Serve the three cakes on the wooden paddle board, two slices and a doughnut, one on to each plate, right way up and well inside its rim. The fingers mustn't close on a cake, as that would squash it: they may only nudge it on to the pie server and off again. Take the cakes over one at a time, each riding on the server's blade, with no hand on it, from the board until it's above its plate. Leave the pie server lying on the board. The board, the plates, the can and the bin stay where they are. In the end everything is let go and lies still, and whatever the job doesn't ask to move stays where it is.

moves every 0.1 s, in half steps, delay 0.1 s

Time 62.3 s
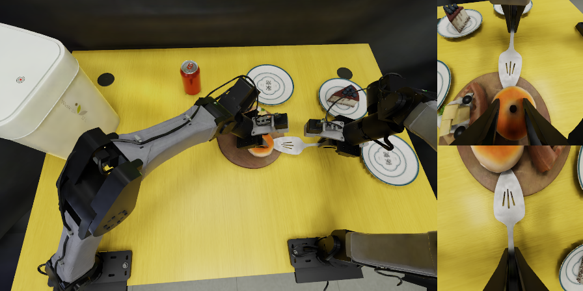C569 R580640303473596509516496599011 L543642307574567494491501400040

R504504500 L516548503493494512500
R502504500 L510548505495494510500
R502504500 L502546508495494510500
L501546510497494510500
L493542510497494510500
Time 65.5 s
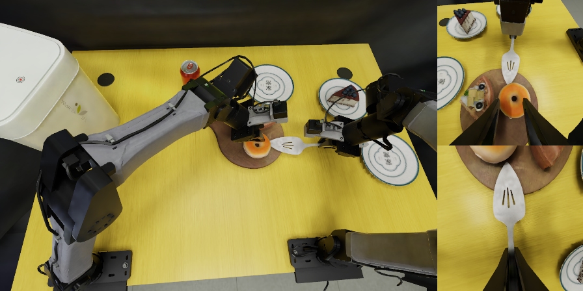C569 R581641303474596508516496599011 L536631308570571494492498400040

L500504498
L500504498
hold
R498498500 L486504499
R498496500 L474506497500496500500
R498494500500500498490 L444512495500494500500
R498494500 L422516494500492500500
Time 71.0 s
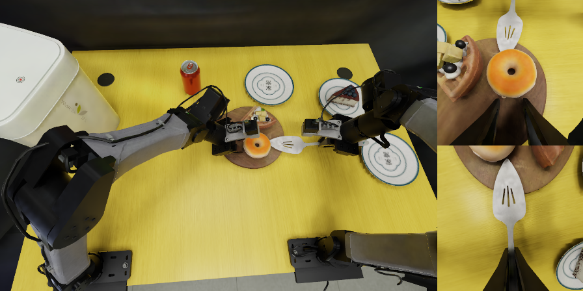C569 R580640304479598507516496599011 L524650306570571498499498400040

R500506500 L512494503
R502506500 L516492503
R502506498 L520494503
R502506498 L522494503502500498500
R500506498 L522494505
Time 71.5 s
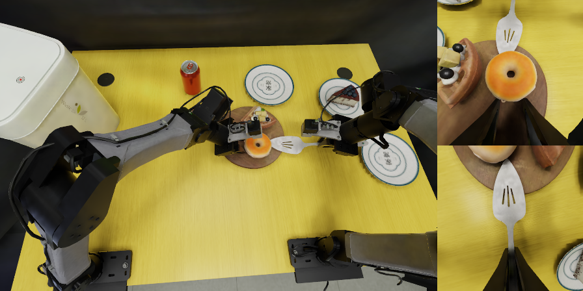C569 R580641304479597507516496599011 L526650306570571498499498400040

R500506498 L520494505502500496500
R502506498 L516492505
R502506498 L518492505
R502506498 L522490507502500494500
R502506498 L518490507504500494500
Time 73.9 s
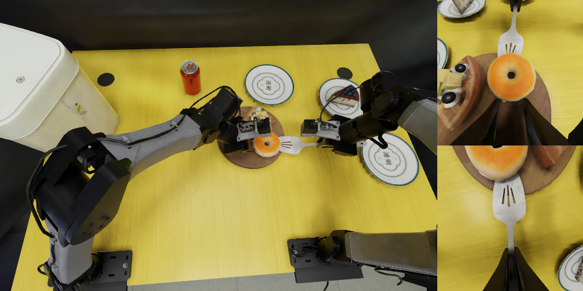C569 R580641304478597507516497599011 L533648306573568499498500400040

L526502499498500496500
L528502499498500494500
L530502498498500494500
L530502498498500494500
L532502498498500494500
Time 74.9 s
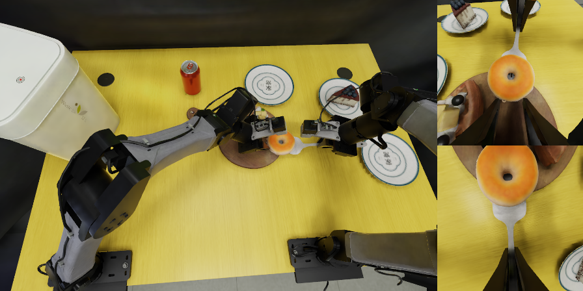C569 R580642304479597507516497599011 L544647307577564500499501400040

L504512494
L494508494
L486506495
L472496493
L456486494
L446466493
L448436495
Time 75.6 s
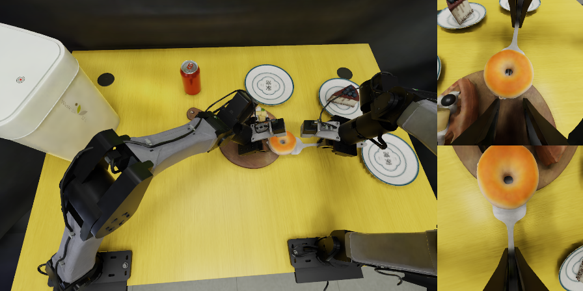C569 R580642304479598507516497599011 L543649306576565498499498400040

L456420500504502494500
L462418496504504494500
L465434490
L467446486
L467452486
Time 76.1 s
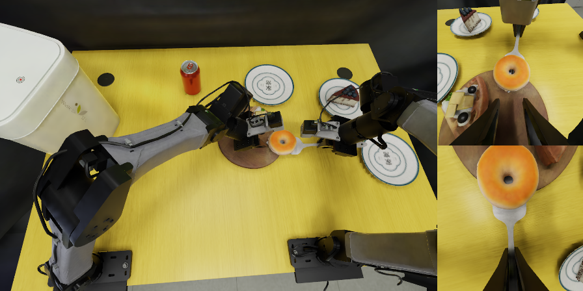C569 R580642304479598507516497599011 L540641307577563500500500400040

L469448490
L472444491
L474442493
L474438495
L476436495
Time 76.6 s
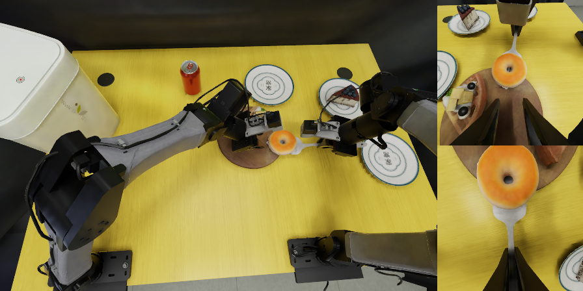C569 R580642304479598507516497599011 L538640306576565499500498400040

L478438497502504496500
L480440497502504494500
L482442499504504494500
L482444499504504494500
L482444499504504494500
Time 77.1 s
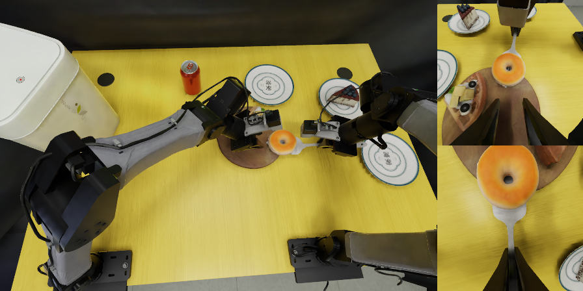C569 R580642304479598507516497599011 L537638306576565498500497400040

L484444499504504494500
L486450501504504494500
L492466498504502496500
L498488496
L500506496
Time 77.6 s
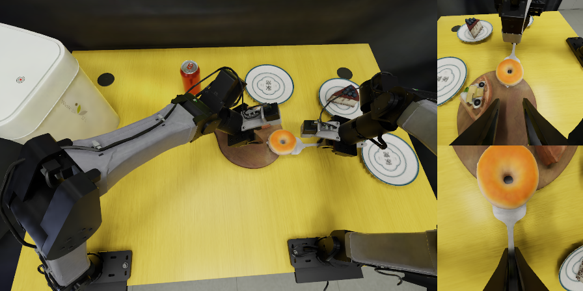C569 R580642304479598507516497599011 L535630306578563499499500400040

L500510496
L502510498
L502510498
L502508498
L500508498
L500510498
L500508500
L500508500
L498508500
R500496500 L493502514
R502490500500500504490 L487494527498496504500
R508482496502504508490 L481488551498492506500
R514474493505506512490 L472482576498488506500
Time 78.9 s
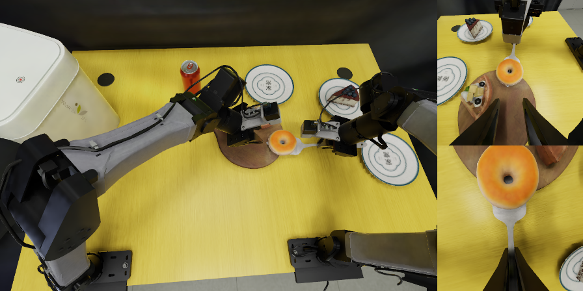C569 R580642303479598506516498599011 L534629307577563499499499400040

R514470497507506514490 L468496578496486508500
R520464495511512513490 L462526574493486514500
R524458493515518511490 L462544572491486516500
R530454490516522509490 L462546574491486516500
R533456482516528507490 L458552580493486518500
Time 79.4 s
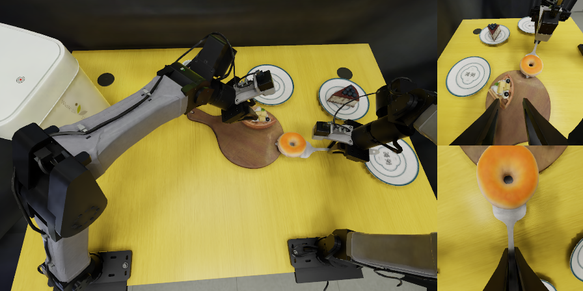C569 R588640299478597506526500597011 L530622322577563506508501400040

R535464474512532507490 L456558584493484518500
R529474473508530508490 L460560572493486516500
R534476466508538508490 L465566556493488516500
R542476464508544506490 L470564544493490516500
R550478459508550504490 L479552529495494512500
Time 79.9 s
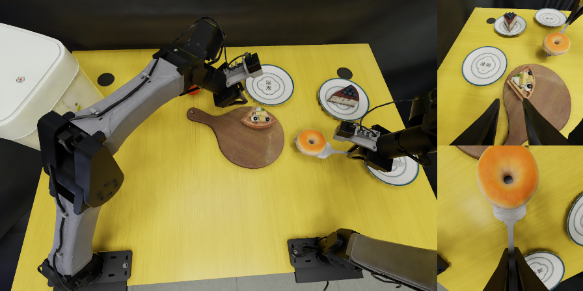C569 R598635293482597513544496589011 L524626336573567511516499401040

R552478461508552502490 L485544519497496510500
R550486463508552500490 L487538513497496510500
R550490463508554498490 L489536513498496508500
R550492467508554496490 L489536513498496508500
R555490473510556493490 L491536512498496508500
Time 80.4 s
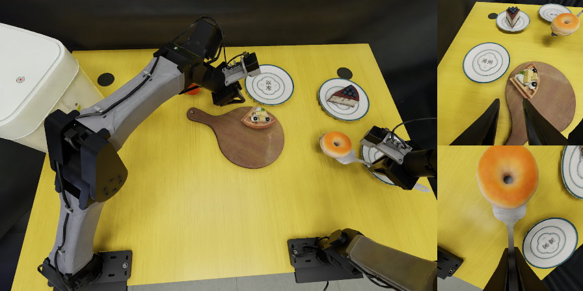C569 R610632284488598519571495570011 L523628338572569512517499401040

R557490479512556491490 L491534510498498506500
R559492483512556491490 L492524508
R564492491513556487490 L496508504
R568492497513556485490 L500494502
R570496500515558483490 L502492500
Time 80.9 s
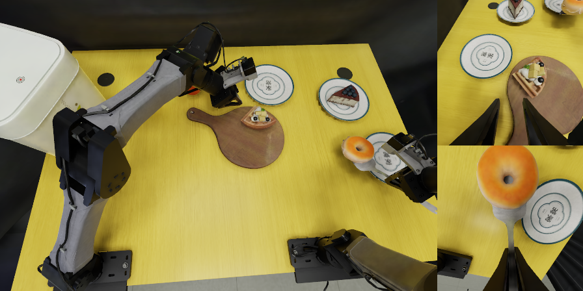C569 R619633275496598519590495543011 L521633339569571512518498402040

R572500502515558483490 L502494498
R574504506515558481490 L502498498
R573504510515552481490 L502498498
R565502515515544483490 L502498498
R561504517513538485490
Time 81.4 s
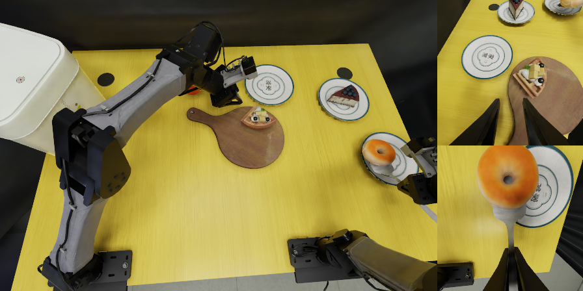C569 R628634272507598518599491513011 L521633340570571512518499402040

R557506517513534485490
R553506517511530485490
R551504517513528485490
R547502518511524487490
R547502518511524487490
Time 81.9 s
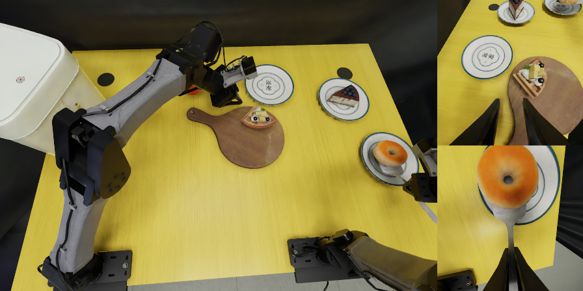C569 R632636271512598516599488496011 L521633340570571512518499402040

R547502518511524487490
R545498520513520485490
R543496520513516485490
R537494522513512485490
R535494520513508487490
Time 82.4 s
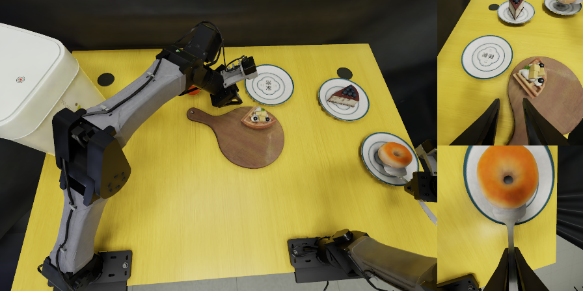C569 R635637271514598514599488488011 L521633340570571512518499402040

R533494520513506487490
R531494520511506487490
R527496521511504489490
R523496517510504492490
R517498513508502494490
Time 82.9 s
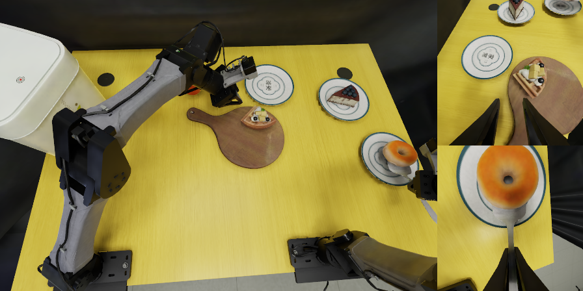C569 R637637272518597516598485485011 L521633340570571512518499402040

R508498510506500496490
R504498506
R500498504
R498498504
R498498502
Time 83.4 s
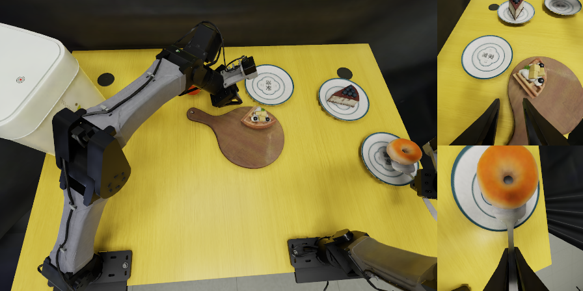C569 R639637273521596518597482483011 L521633340570571512518499402040

hold
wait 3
R498500500498498498490
R498502500496498494490
R496506498493498488490
R496510496489498481490
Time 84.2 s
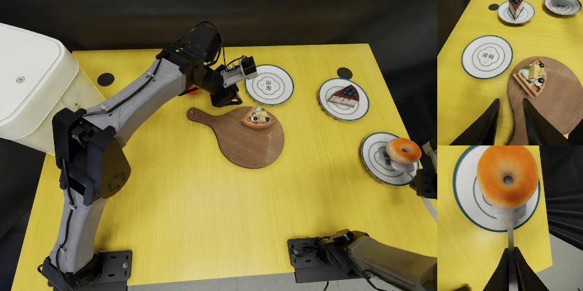C569 R639637274520596519597483484011 L521633340570571512518499402040

R496508498487498473490
R502500500486498467490
R510494499488500463490
R514492499488502461490
R516488497488502459490
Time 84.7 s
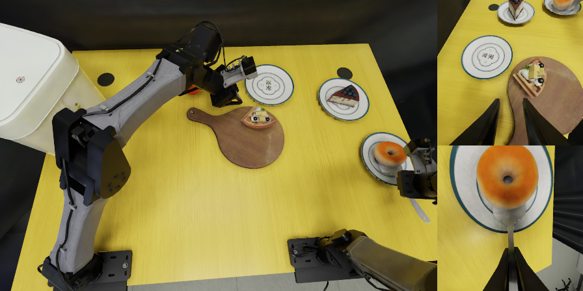C569 R635642274528595513596473490011 L521633339570571512518499402040

R516486495488502459490
R514486493486502461490
R514486491486504461490
R513488489484504463490
R511488485484504463490
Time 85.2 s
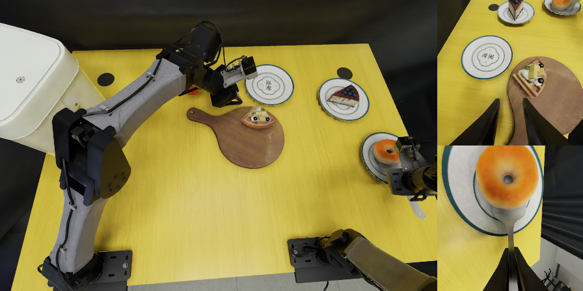C569 R635641275546588511589454496011 L521633339570571512518499402040

R515488481486504467490
R519490477486504471490
R527490471489506477490
R530488468487504481490
R534488466487504483490
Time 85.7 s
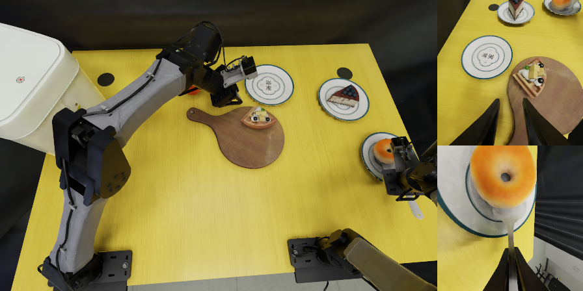C569 R636641275556582510583444498011 L521633339570571512518499402040

R538486464487504483490
R542484464487502483490
R544480464487500483490
R548472462491500488490
R548466466494500492490
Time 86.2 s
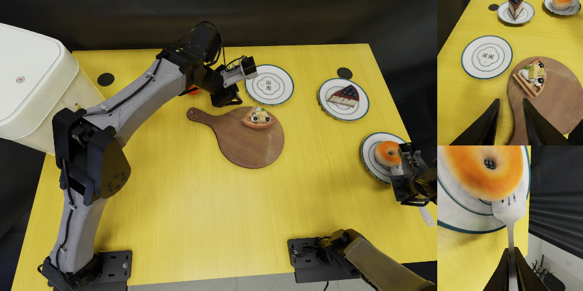C569 R642641270559580506581441499011 L521633339570571512518499402040

R539466478496498494490
R541452486500498500490
R545440488504498508490
R543444486505500510490
R529460488503498512490
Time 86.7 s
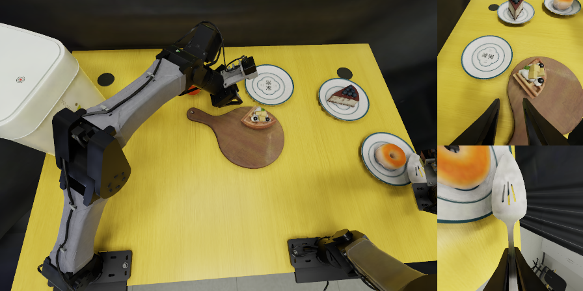C569 R650635264559581505581442495011 L521633339570571512518499402040

R506484496499494512490
R496494498497494510490
R498492500496496504490
R502488502
R506486502
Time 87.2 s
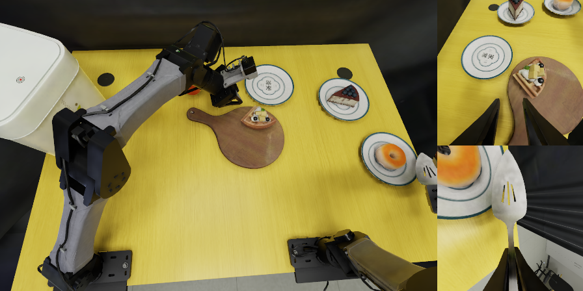C569 R652633263554584507584447494011 L521633339570571512518499402040

R506484502
R506486502
R504492500
R502498498
hold
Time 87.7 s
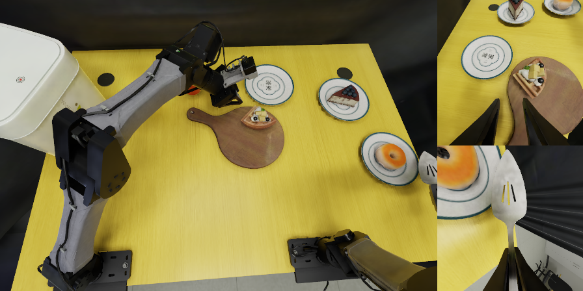C569 R653631263554584507584446495011 L521633339570571512518499402040

hold
hold
R502498498
R502496498
R502496498
R502498498
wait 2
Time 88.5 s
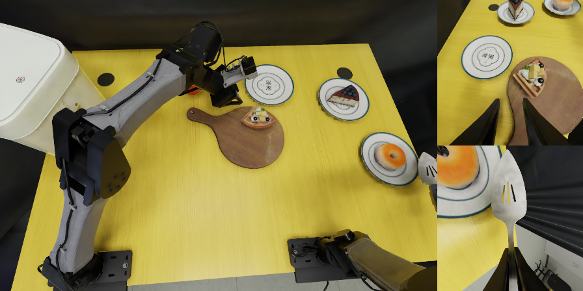C569 R653631263554584506584446495011 L521633339570571512518499402040

hold
R500492502498494502490
R498484506498488504490
R497466518494474508490
R493456526493464512490
R488452537493454518490
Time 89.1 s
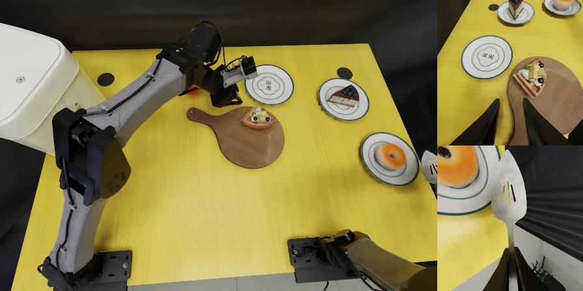C569 R654627264554584507584446502011 L521633339570571512518499402040

R480454541491446522490
R470462546489442527490
R462468550487442529490
R451486555488440531490
R439498559488440531490
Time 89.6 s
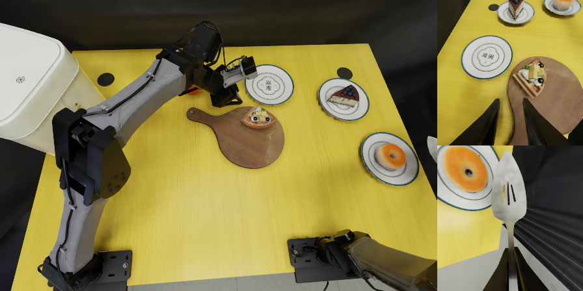C569 R656613271546588515583452529011 L521633339570571512518499402040

R427514564488438533490
R423518566488440533490
R421520570488440531490 L500504500500496500500
R421520570490442531490 L502510498498494500500
R417520570490442531490 L504528498500492500500
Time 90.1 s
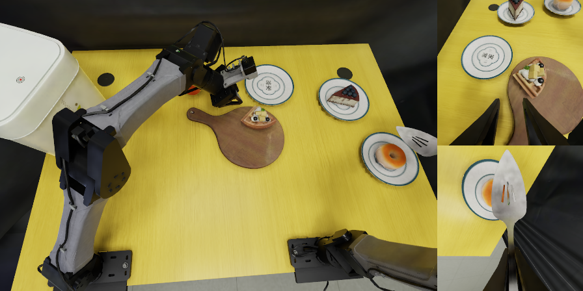C569 R648612284529594520572465560011 L521633339569571512518498402040

R417520570490444531490 L504542500502490500500
R413524570487444529490 L508548502504490498500
R411526569488446531490 L516540507510492495500
R426522546489460527490 L519516513514494495500
R424528540491464526490 L519510513514496495500
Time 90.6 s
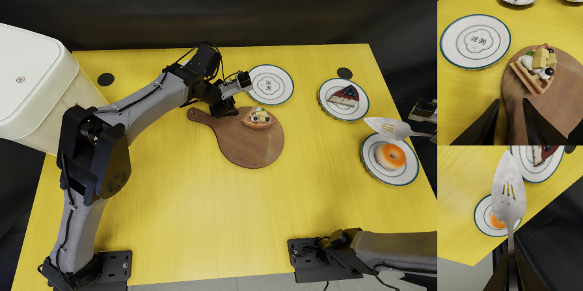C569 R638614300513597520550476583011 L520646337568573509521493403040

R420532540489466525490 L517514511514496497500
R418536542489466525490 L512522507510496499500
R414542546489466527490 L510522505508496502500
R414548542489468527490 L510516507508496500500
R410550543489468525490 L506520506506496502500
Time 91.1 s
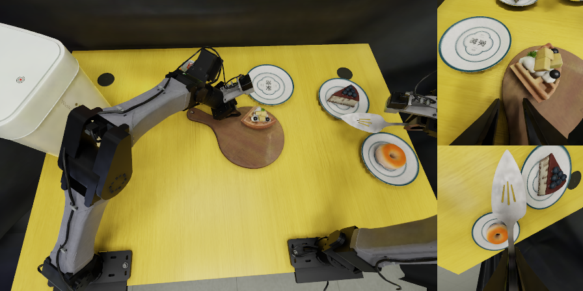C569 R628619310504599517534483593011 L522647337570571512521496402040

R425538528491476522490 L504522504504496502500
R425536530493476522490 L504520504504496502500
R428538534493476520490 L504518504504496502500
R416546544493472522490 L504520502504496504500
R424542536493476522490 L504518502504496504500
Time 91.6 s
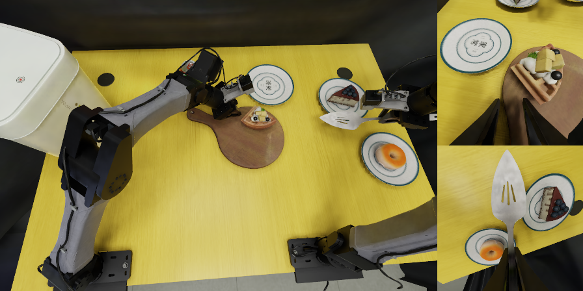C569 R617626318496599512519489598011 L522648338570570513521497402040

R430538534493478520490 L504518502502496504500
R438532531495480518490 L502516502
R436532531495480518490 L502510504
R435534523495482518490 L498510502
R443530517495484518490 L498510500
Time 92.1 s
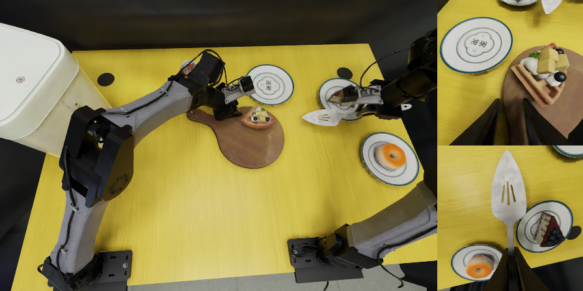C569 R608632326491599508507493600011 L523649338569570515522498403040

R453522512495488516490 L498510498
R459520512497490516490 L500506500
R460520508495490516490 L500504500
R458520506495490516490 L500504498
R458520506495490516490 L500504500
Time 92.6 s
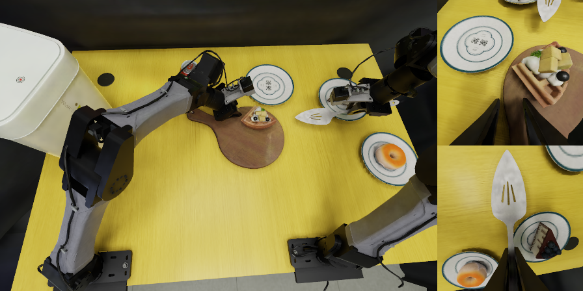C569 R604634329489599507501494600011 L523649338569571515523499403040

R456520504493490516490 L500504500
R458520502493492516490 L500504500
R462518498493494516490
R466516492493494516490
R468514492493496516490
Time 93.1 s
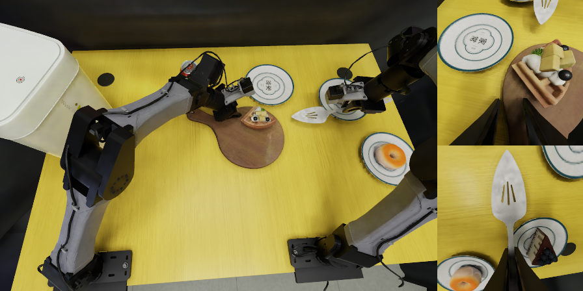C569 R602636331488599506498494600011 L523650338569571515523498403040

R470514492493496514490 L500496500
R470514492493496514490 L500496500
R469514490493496514490 L502496500
R471512489493496512490 L500496500
R479506487495498510490 L500496500
R487504487494498506490
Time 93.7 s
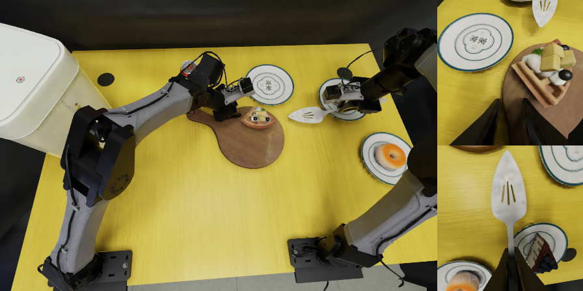C569 R599637332484599506497494600011 L523650338569571515523498403040

R493502486494500504490
R497502486
R499504490
R500504494
R502504496
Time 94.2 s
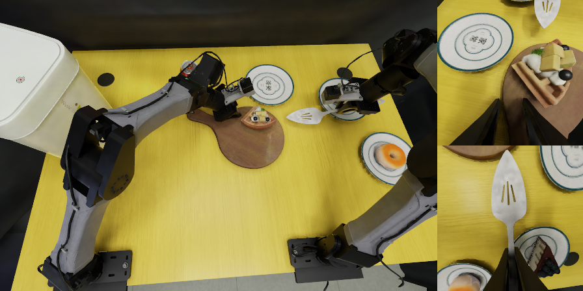C569 R598637331481598504497495600011 L523650338569571515523498403040

R502504496
R502504496
R502504496
R502504496
hold
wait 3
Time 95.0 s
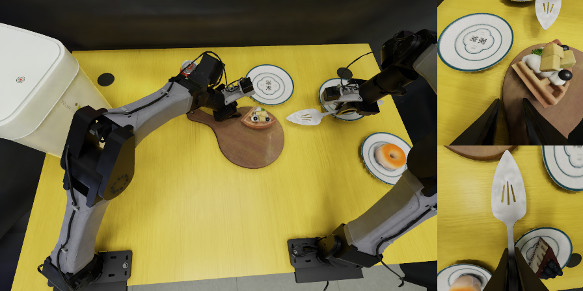C569 R598637330481598503497496600011 L522650338569571515523498403040

hold
R502502500502500500490 L504498498
R500506500504500502490 L506498496
R498518502506500504490 L511498489
R498526508510498503490 L515500485
R499526518514498501490 L519500477502502498500
R499524524516500499490 L519500471
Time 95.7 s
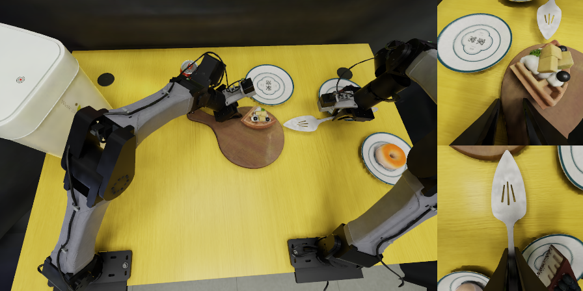C569 R596643326479598498496501600011 L524650337569571514522498403040

R495510528516500499490 L514500469502502498500
R491502526516500499490 L514498463500504500500
R491492524514502499490 L518498455
R491490522514502499490 L521496449498506502500
R493484524514502499490 L525498447496506502500
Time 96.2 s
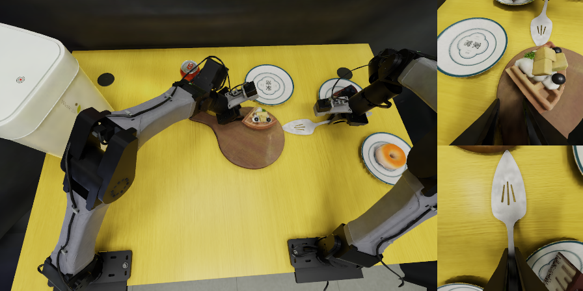C569 R596647326478598499496500600011 L526650335570570515521500402040

R493484524514502499490 L525498449496506502500
R495482524514502499490 L522498455496504502500
R495482524514502497490 L518498459496504502500
R495482524514502497490 L518498463
R495482522512502497490 L516496465
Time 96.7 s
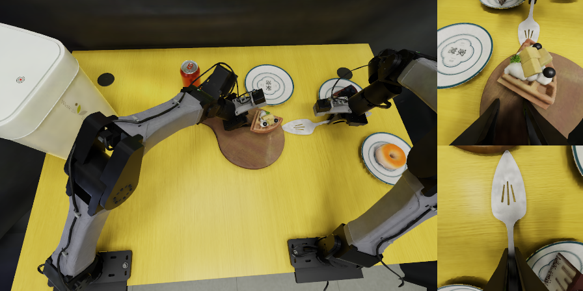C569 R596647326478598500496499600011 L531650329571570511516499401040

R497482520510502497490 L514496469498502504500
R499484512506502500490 L511496477
R502486504 L511494483
R502488502 L511494485
R502492500 L513494487
